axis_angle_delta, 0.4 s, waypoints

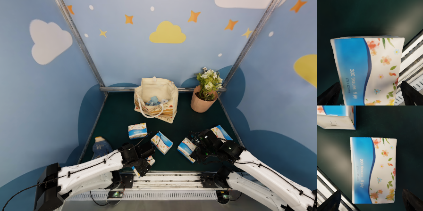R 150 -174 110, 26 28 -92, 74 -68 0, 94. L 86 156 81, 7 -10 -99, -74 -67 1, 94. Camera -53 64 798, 63 -1 -77, 0 -100 1

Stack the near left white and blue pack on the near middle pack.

right position: 0.1 0.1 0.1; rotation: 0.62 -0.79 0.01 0.2; gripper: 9.4
left position: 0.6 -0.3 -3.5; rotation: 0.59 -0.81 -0.01 0.9; gripper: 9.4
